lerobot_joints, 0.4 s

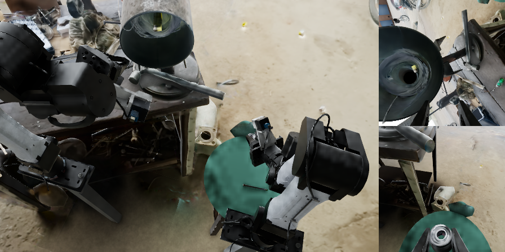R joints -4 98 6 53 -37 -29, 280 -230 1, 67 55 -50, 65 -76 5, 29. L joints -88 80 102 -93 -54 33, 147 81 363, 82 -16 -54, -49 27 -83, 37. Camera -151 -154 785, 46 14 -88, 30 -95 0
{"right_j1.pos": -4.2, "right_j2.pos": 97.8, "right_j3.pos": 6.1, "right_j4.pos": 53.3, "right_j5.pos": -36.8, "right_j6.pos": -28.9, "right_grip.pos": 31, "left_j1.pos": -87.6, "left_j2.pos": 79.9, "left_j3.pos": 102.5, "left_j4.pos": -92.7, "left_j5.pos": -54.4, "left_j6.pos": 33.3, "left_grip.pos": 39}

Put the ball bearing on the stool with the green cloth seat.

{"right_j1.pos": -9.9, "right_j2.pos": 123.2, "right_j3.pos": 11.6, "right_j4.pos": 69.9, "right_j5.pos": -43.9, "right_j6.pos": -36.8, "right_grip.pos": 28, "left_j1.pos": -87.8, "left_j2.pos": 84.3, "left_j3.pos": 105.5, "left_j4.pos": -93.3, "left_j5.pos": -58.0, "left_j6.pos": 42.4, "left_grip.pos": 38}
